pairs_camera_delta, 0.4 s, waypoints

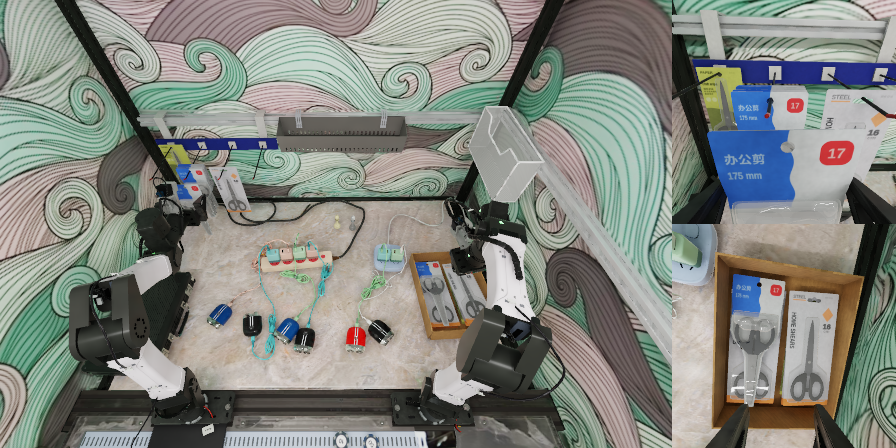R 356 119 805, 7 41 91, 98 -20 2, 46. L -451 -80 882, 2 -74 67, 100 0 -4, 84. Camera 883, -1 -64 -77

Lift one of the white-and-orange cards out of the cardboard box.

R: position x=+10 y=+23 z=+5 rotation rx=-7.3 ry=-0.4 rz=+7.4 grip=+1 | L: position x=+0 y=-1 z=-1 rotation rx=+0.8 ry=-0.5 rz=+0.5 grip=-5
